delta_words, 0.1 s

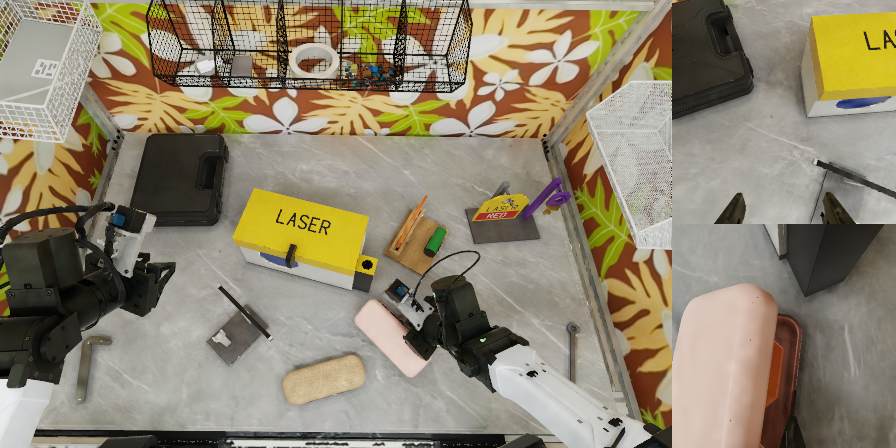R 145 795 191, -44 82 36, 64 0 77, 0. L -277 595 231, 25 72 65, 94 -1 -35, 45. Camera 834, 1 89 46, 100 -1 0

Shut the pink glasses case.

R right 2 down 1 near 4 tipnear 1 L right 0 tipaway 0 close 1
